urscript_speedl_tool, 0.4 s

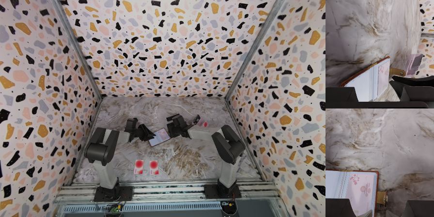R 81 861 496, -42 75 52, 85 13 50, 24. L -42 837 466, 71 56 43, 47 -83 29, 22. Camera 883, 2 75 66, 100 -3 0

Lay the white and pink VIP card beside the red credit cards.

speedl(in_tool([-0.001, 0.000, 0.000, 0.00, 0.00, 0.00]), a=5) # right
rq_move(174) # right
speedl(in_tool([0.000, 0.000, 0.000, 0.00, 0.00, 0.00]), a=5) # left
rq_move(178) # left
